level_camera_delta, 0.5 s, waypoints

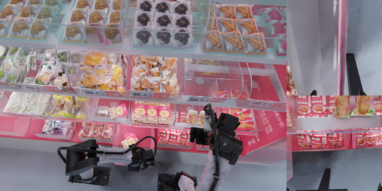R 287 669 250, 6 88 48, 99 -1 -11, 92. L -27 975 180, 0 100 5, -5 5 -100, 42. Camera 1065, 2 82 57, 100 -2 0

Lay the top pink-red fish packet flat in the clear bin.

R500500500 L500462500503487497501
